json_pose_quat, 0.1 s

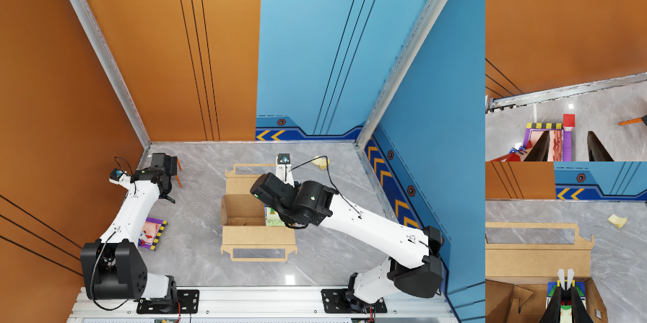R 265 -60 293, 80 -3 -60, -1 -100 3, 12. L 284 444 207, 19 79 -59, 97 -23 0, 38. Camera -135 49 875, 65 1 -76, 0 -100 -1
{"right": {"position": [0.265, -0.060, 0.293], "rotation": [0.015, 0.894, 0.002, 0.448], "gripper": 0.012}, "left": {"position": [0.284, 0.444, 0.207], "rotation": [0.282, -0.699, -0.553, -0.355], "gripper": 0.038}}

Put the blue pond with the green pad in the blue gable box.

{"right": {"position": [0.266, -0.055, 0.276], "rotation": [0.005, 0.893, -0.001, 0.450], "gripper": 0.000}, "left": {"position": [0.284, 0.443, 0.207]}}
